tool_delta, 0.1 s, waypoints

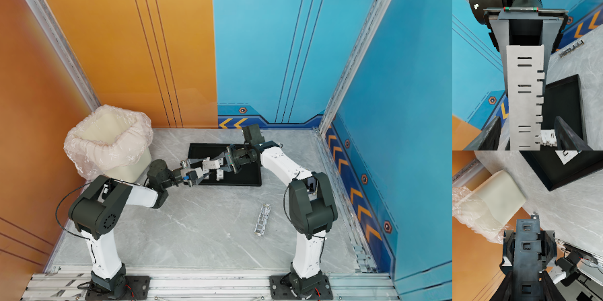R -43 681 506, -90 43 3, 30 68 -67, 31. L -80 706 511, 91 1 41, 30 67 -68, 58. Camera 871, 0 77 64, 100 0 0

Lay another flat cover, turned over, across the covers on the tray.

R507503496500499501493 L501500491500499501501
